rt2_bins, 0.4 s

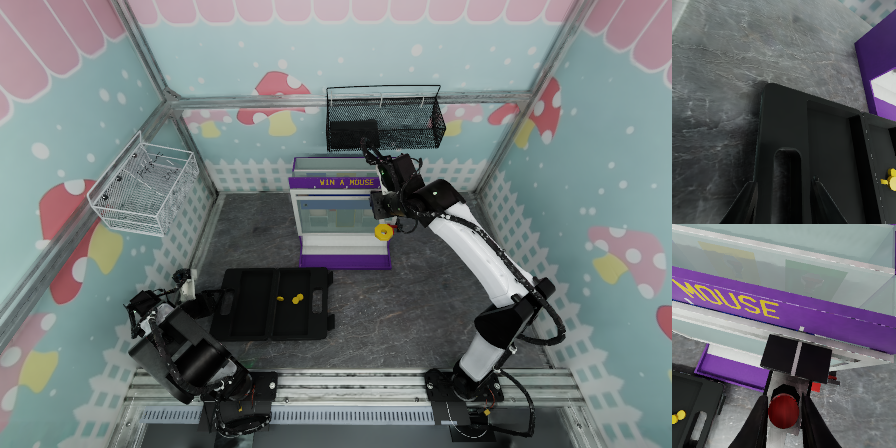R 392 -84 320, 67 17 -72, 25 -97 0, 21. L 238 415 70, 74 -29 -61, 3 -89 46, 37. Camera -126 37 881, 62 1 -78, 0 -100 -1

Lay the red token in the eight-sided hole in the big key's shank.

0 129 128 127 128 128 128 213 128 128 128 128 128 128 156
